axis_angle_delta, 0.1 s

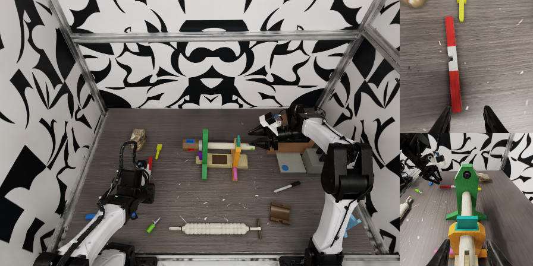R 410 -137 191, 4 96 -28, 100 -4 1, 42. L 264 266 61, 60 -9 -80, -9 -99 4, 38. Camera -126 59 882, 63 0 -78, 0 -100 0

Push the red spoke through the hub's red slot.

right gripper: 4.2
left position: 0.7 0.9 0.1; rotation: 0.24 -0.60 0.77 6.0
